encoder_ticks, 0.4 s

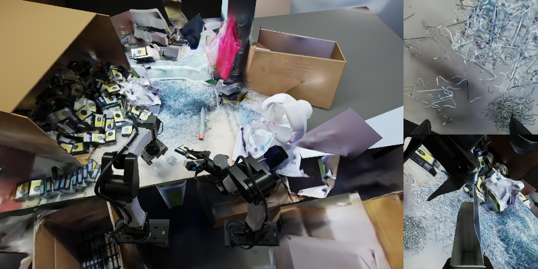R joints 31 110 26 76 -25 -48, 323 51 104, 54 83 -12, 64 -32 70, 22. L joints -5 105 72 -59 1 -53, 317 202 58, -3 -1 -100, 75 -66 -1, 66. Camera -92 -6 978, 51 0 -86, 2 -100 1
2403,3300,2344,2911,1764,1499,22,1994,3238,2870,1373,2060,1446,66

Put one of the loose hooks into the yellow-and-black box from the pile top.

2398,3295,2348,2896,1754,1532,19,1992,3241,2859,1387,2058,1443,26
